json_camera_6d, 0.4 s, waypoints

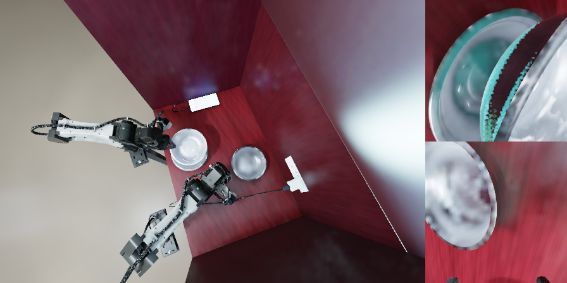R 56 156 881, 47 -6 88, -68 61 40, 53. L -192 22 930, 60 24 76, 79 -1 -62, 10. Camera 1025, 0 -22 -98
{"right": {"position": [0.056, 0.156, 0.881], "rotation": [0.560, 0.790, -0.250, -0.681, 0.610, 0.404], "gripper": 0.053}, "left": {"position": [-0.192, 0.022, 0.930], "rotation": [0.137, -0.971, 0.197, 0.786, -0.015, -0.618], "gripper": 0.010}}

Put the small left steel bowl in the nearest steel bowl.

{"right": {"position": [0.064, 0.147, 0.891], "rotation": [0.438, 0.876, -0.201, -0.742, 0.478, 0.470], "gripper": 0.051}, "left": {"position": [-0.196, 0.028, 0.931], "rotation": [0.152, -0.967, 0.206, 0.785, -0.009, -0.619], "gripper": 0.000}}
